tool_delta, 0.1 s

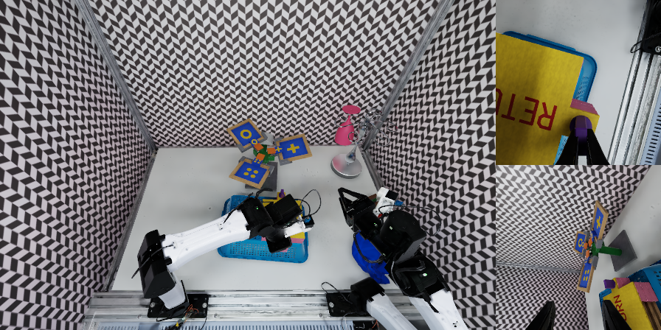R 274 578 344, -35 19 92, 32 95 -7, 45. L 105 718 265, 38 92 9, 23 0 -97, 9. Camera 905, -1 78 63, 100 1 0

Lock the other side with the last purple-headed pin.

R500500500500500500501 L499501501510499478491
